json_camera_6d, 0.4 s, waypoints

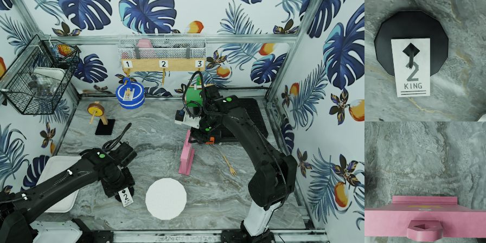R 40 56 817, -48 45 75, 21 -77 60, 47. L -232 261 805, 2 58 81, 87 -41 27, 55. Camera 898, 0 -63 -78
{"right": {"position": [0.040, 0.056, 0.817], "rotation": [-0.849, -0.451, -0.277, 0.214, -0.771, 0.600], "gripper": 0.047}, "left": {"position": [-0.232, 0.261, 0.805], "rotation": [-0.490, -0.701, 0.518, 0.871, -0.410, 0.270], "gripper": 0.055}}

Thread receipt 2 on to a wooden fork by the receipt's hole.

{"right": {"position": [0.040, 0.056, 0.817], "rotation": [-0.849, -0.449, -0.278, 0.212, -0.772, 0.599], "gripper": 0.048}, "left": {"position": [-0.236, 0.282, 0.810], "rotation": [-0.500, -0.679, 0.538, 0.866, -0.402, 0.297], "gripper": 0.056}}
